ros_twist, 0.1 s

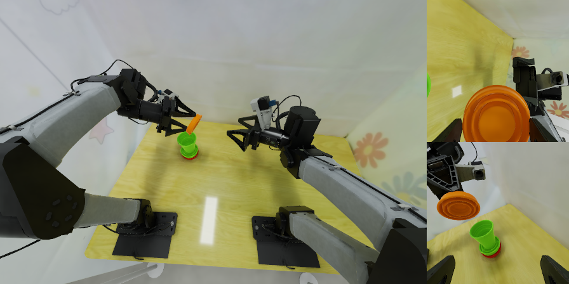R 276 -68 204, 45 88 -15, 84 -47 -27, 91. L 273 89 229, 14 -87 -47, 8 -46 88, 69. Camera -45 -15 575, 57 5 -82, 5 -100 -3

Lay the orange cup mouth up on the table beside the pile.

right_twist: {linear: {x: 0.003, y: -0.017, z: 0.009}, angular: {x: 0.06, y: 0.01, z: -0.03}}
right_gripper: {position: 0.092}
left_twist: {linear: {x: 0.055, y: -0.133, z: 0.011}, angular: {x: -0.45, y: 0.06, z: 0.11}}
left_gripper: {position: 0.064}
